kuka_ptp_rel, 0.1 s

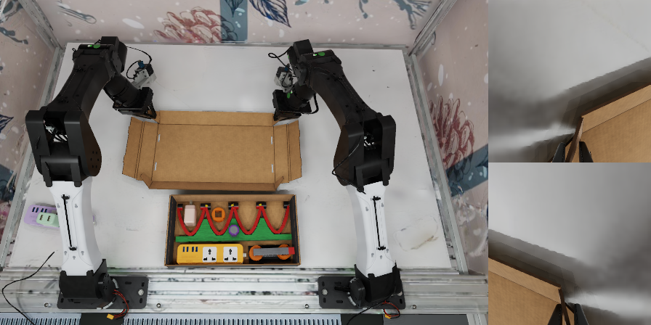R joints 16 145 129 -68 -19 6, 469 -121 28, -1 35 -94, 16 -92 -35, 10. L joints 0 141 123 -72 21 12, 470 241 32, -2 -36 -93, -21 -91 35, 11. Camera -12 -4 847, 38 -2 -92, 0 -100 2

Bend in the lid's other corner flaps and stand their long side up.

R: PTP_REL {A1 0.03, A2 0.10, A3 0.13, A4 -0.05, A5 -0.11, A6 -0.07}
R: GRIP(0.0)
L: PTP_REL {A1 -0.11, A2 0.04, A3 0.08, A4 -0.12, A5 0.03, A6 -0.18}
L: GRIP(0.0)
